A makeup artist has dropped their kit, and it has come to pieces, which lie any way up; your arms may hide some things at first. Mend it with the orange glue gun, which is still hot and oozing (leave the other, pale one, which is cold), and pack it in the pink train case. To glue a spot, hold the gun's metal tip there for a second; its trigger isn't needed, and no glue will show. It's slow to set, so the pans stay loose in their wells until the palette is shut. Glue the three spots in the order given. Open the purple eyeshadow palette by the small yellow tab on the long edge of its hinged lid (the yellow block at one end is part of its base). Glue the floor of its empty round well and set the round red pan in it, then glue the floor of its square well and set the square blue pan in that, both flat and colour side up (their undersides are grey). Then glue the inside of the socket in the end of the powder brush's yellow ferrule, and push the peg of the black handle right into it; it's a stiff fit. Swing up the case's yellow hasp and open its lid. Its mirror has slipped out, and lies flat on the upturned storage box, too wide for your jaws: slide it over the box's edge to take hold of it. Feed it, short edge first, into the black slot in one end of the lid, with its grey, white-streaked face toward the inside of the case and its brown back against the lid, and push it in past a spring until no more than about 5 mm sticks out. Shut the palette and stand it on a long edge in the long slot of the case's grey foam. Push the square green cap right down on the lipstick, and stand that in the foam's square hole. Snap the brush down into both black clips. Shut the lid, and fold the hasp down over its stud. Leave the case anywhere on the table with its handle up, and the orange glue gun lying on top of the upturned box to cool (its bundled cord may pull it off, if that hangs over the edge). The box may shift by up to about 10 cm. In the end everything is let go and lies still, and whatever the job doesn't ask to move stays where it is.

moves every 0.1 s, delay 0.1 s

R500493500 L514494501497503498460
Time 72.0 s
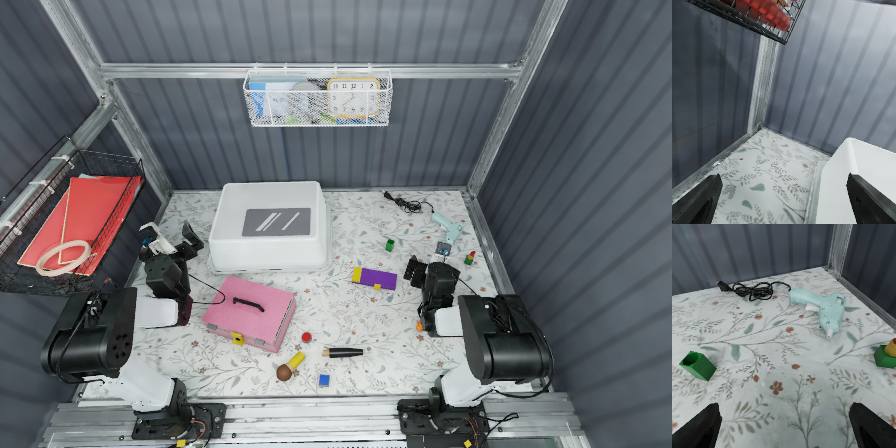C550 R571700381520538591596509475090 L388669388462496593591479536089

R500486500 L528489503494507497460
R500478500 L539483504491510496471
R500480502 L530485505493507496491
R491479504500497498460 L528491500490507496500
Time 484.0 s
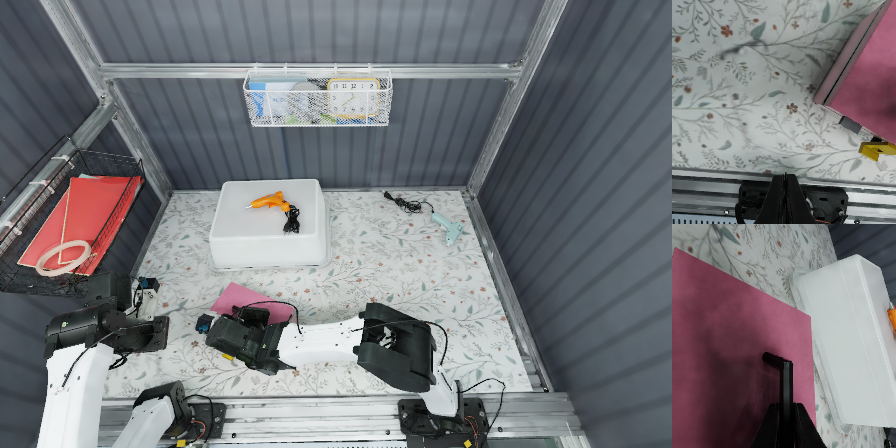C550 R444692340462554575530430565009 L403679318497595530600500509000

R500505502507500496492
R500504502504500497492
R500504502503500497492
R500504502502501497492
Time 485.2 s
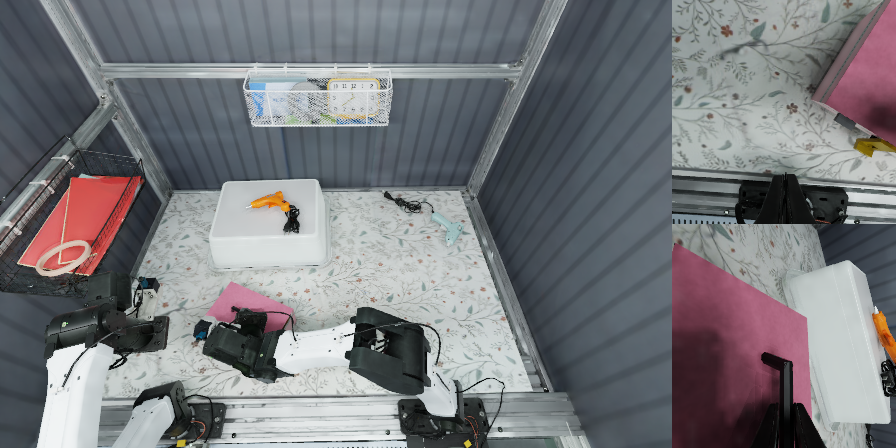C550 R443692340463549579528425560010 L403679318497595530600500509000

R501504499
R501504499
R501504498
R501504498498499498514
R501504499498499498514
R501503498498499499512
R498499498498499502500
R499499498498499502500
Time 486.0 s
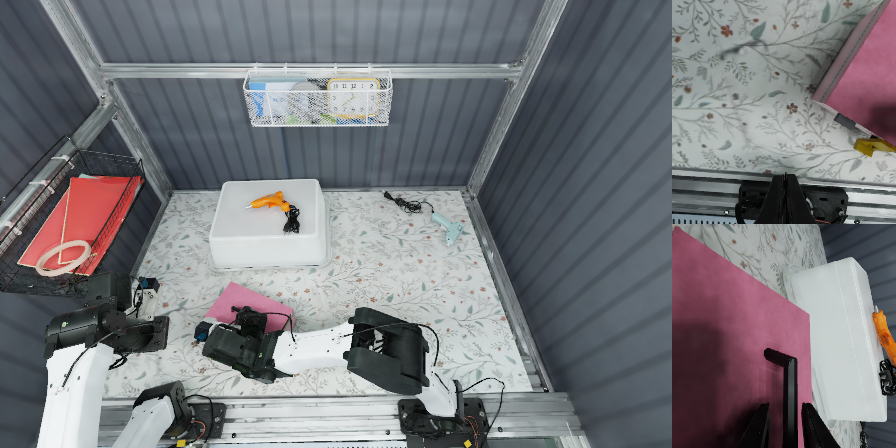C550 R444693340465549580526424559021 L403679318497595530600500509000

R499499498498499502500
R499500498498499502500
R499499498498499502500
R502495491498499502500
R505491484498499502500
R508488480
R508487484
R507485485
R505483486
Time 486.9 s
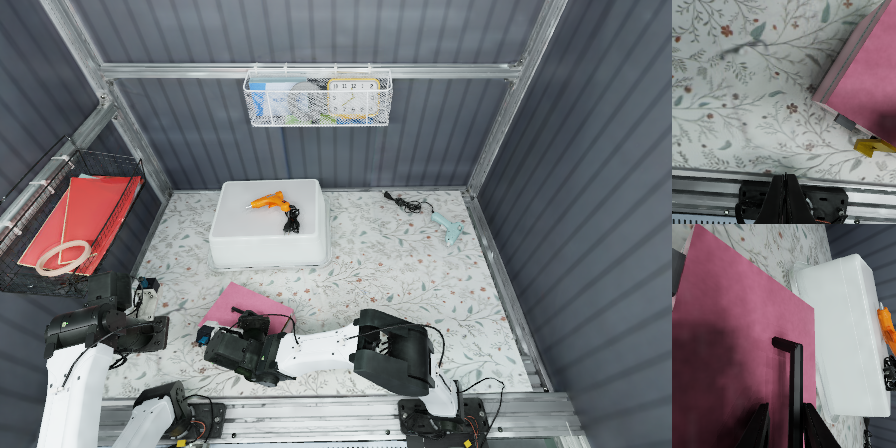C550 R446693337465552578525425562022 L403679318497595530600500509000

R505481485
R504480484502500503500
R504479485502500504500
R503478485502500504500
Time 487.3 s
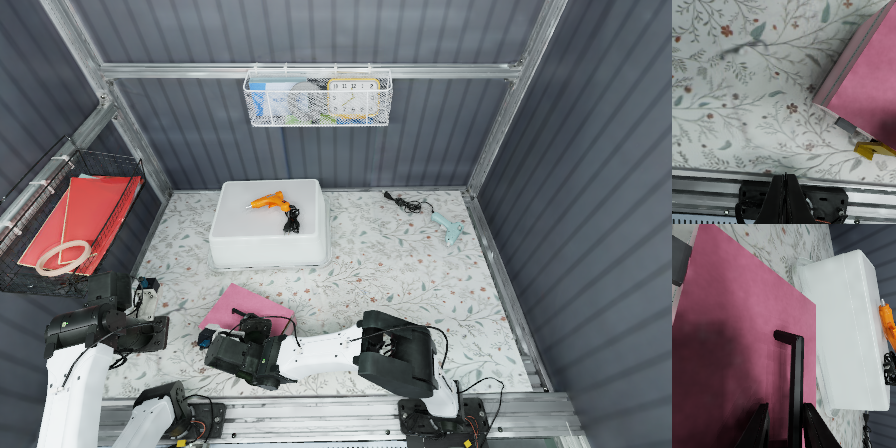C550 R448692334466553577524425562022 L403679318497595530600500509000

R502477485502500505500
R501477487502500505500
R500478490503500505500
R498479492503500506500
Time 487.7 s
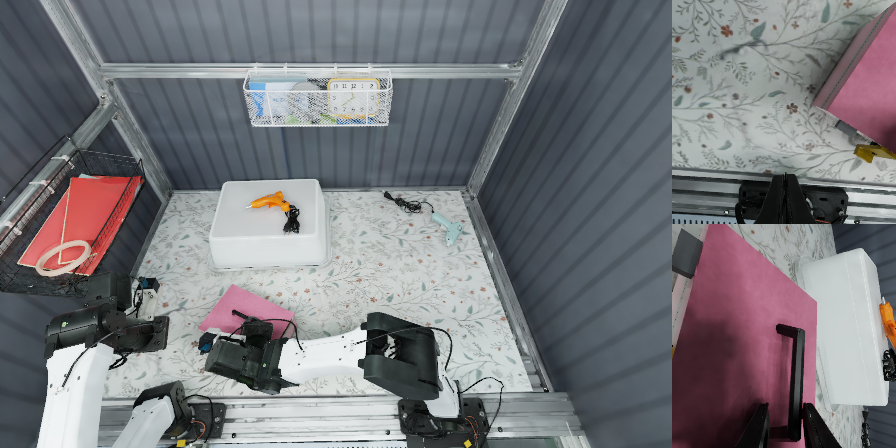C550 R449692332466555577523426563022 L403679318497595530600500509000

R497480493503500506500
R497480494503501506500
R497480494503501506500
R497480495503501506500
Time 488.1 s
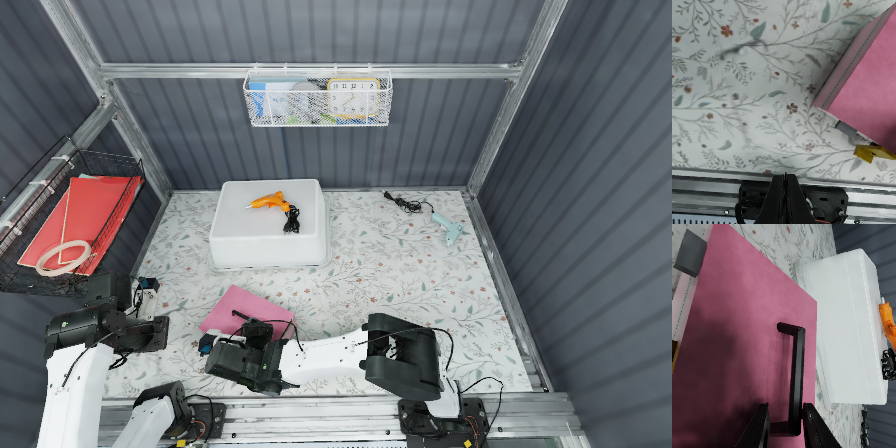C550 R449691331466554577523425563022 L403679318497595530600500509000

R497483499502501506500
R499487505502502505500
R501491508502503503500
R500495507502502502500
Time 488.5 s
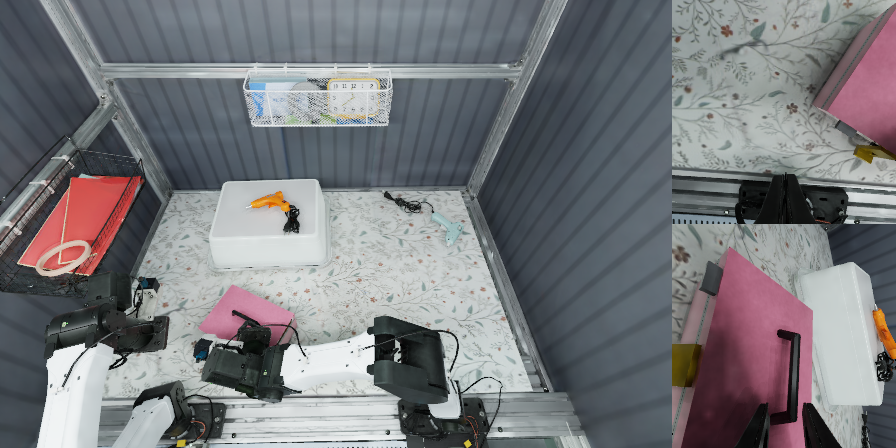C550 R448688328462552577524426562022 L403679318497595530600500509000

R500497506502502501500
R500498505
R500499504
R500500503
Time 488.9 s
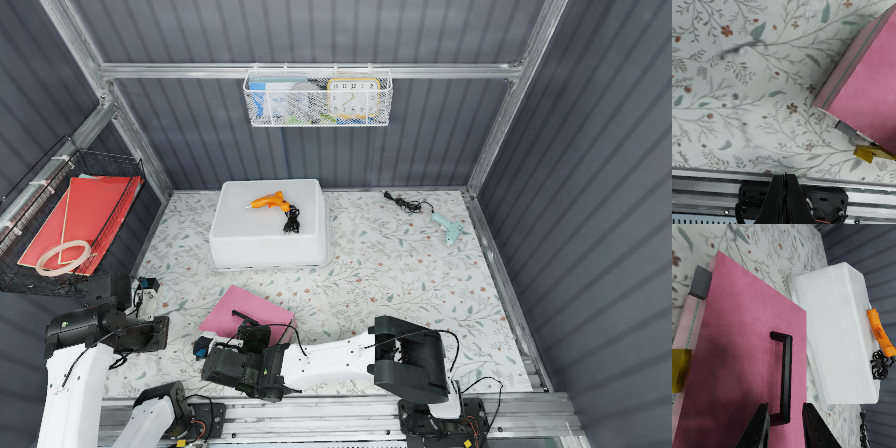C550 R448687329463551578526425561022 L403679318497595530600500509000

hold
hold
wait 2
R504490508497502500500 L510505503500504500500
R509479517495505501500 L520510505500509500500
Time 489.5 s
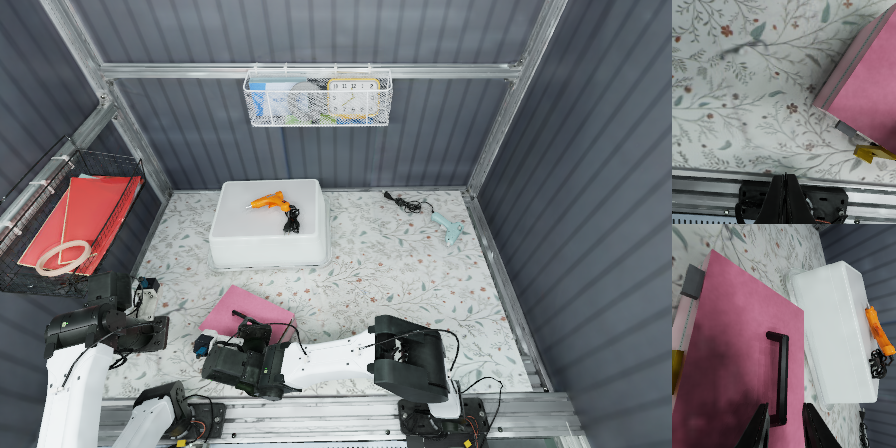C550 R448687330464551578527425561022 L403679318497595530600500508000

R513468525493507502500 L527515507499512500500
R510470518493505503500 L519515505499507500500
R513469513492504504500 L518516504500506501500
R516473511491504502500 L521517504500507501500
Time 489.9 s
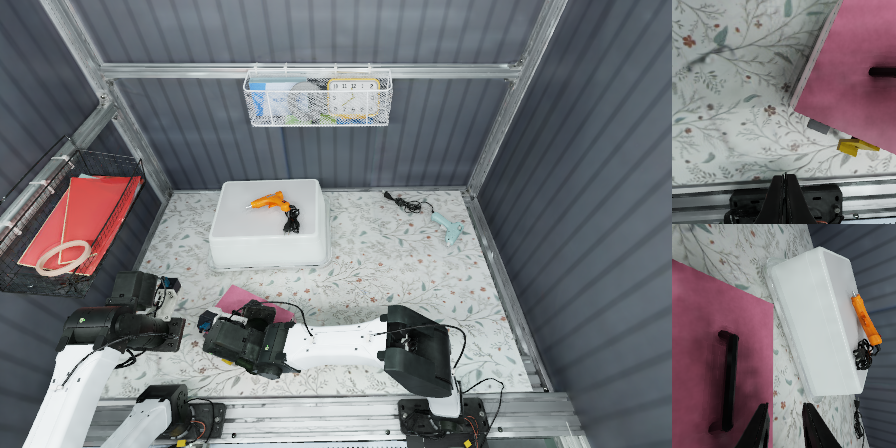C550 R453677339469553579534428561022 L413682319503596529600500492000

R520472514489505502500 L528520503500510501500
R516476511491504502500 L519515502501506500500
R520476509491504503500 L519515501501505500500
R523477506490504502500 L521516499502506501500
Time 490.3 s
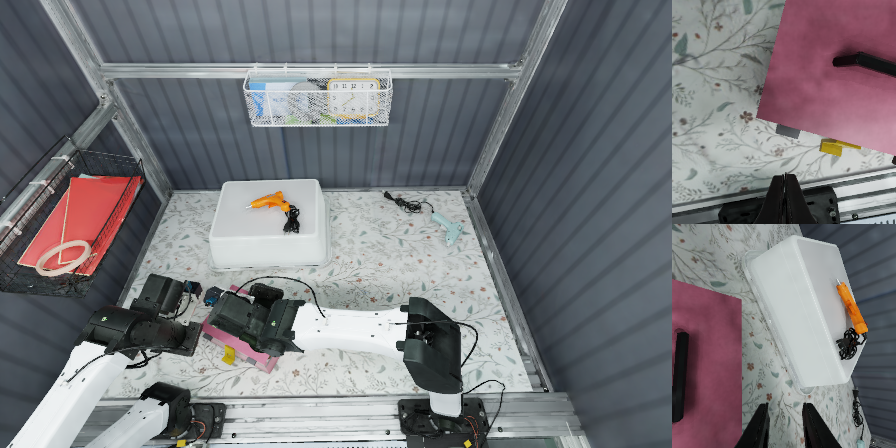C550 R458669344473556578539432563022 L419685319506596528598499482000

R528473509489505503500 L528519496501510501500
R522476507491505503500 L519516497501506501500
R526479505490505504500 L517516496502505500500
R529484504489506503500 L519517494502506500500
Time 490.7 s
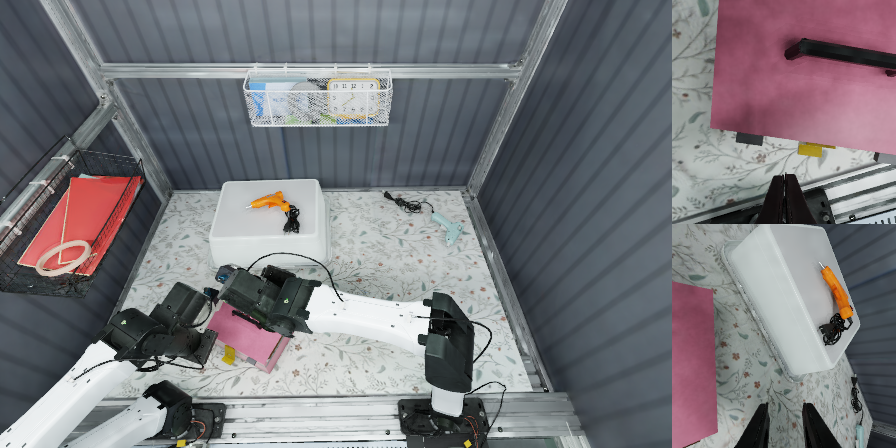C550 R465662349476560576545438564022 L427689317509596527595500469000

R536485507488508503500 L525520489502510500500
R528486505490506503500 L518515493502506500500
R530490502489507505500 L508510499
R534496501488507505500 L501506503502497500500
